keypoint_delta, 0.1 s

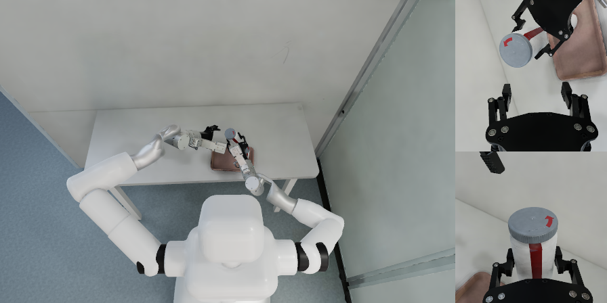R 54 1063 701, -31 3 95, 87 -40 30, 52. L -34 996 663, 53 70 47, -25 67 -70, 66. Camera 1257, 2 86 51, 100 -2 0

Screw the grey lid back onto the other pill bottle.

R478499498541489514474526489 L469500496499503495502498502
